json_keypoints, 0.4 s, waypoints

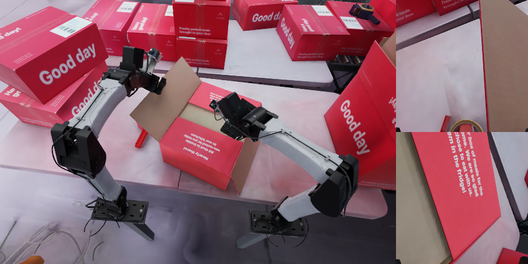R 327 -125 256, 75 -11 -65, 54 -47 70, 94. L 463 224 295, 76 -18 -63, -36 -92 -18, 94. Camera -184 10 864, 57 2 -82, 7 -100 3
{"right": {"points": [237.0, -111.4, 334.7, 296.1, -98.2, 216.6, 357.4, -151.9, 296.0]}, "left": {"points": [371.8, 245.4, 370.3, 442.4, 171.9, 285.0, 483.5, 276.8, 305.5]}}

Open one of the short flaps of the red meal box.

{"right": {"points": [253.9, -106.6, 330.6, 316.7, -99.1, 213.7, 375.0, -150.5, 297.8]}, "left": {"points": [375.0, 257.1, 363.9, 445.2, 180.8, 280.5, 488.8, 284.8, 300.9]}}
